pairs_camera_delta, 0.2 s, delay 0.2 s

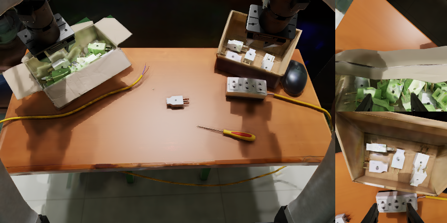R 221 -171 580, 2 22 98, 97 21 -6, 38. L -279 -146 595, -17 28 94, 76 -58 31, 50. Camera 564, 1 -46 -89

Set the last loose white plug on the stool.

R: position x=+0 y=+0 z=+0 grip=-1 | L: position x=-16 y=+8 z=+43 rotation rx=+1.0 ry=-4.6 rz=+1.3 grip=+1
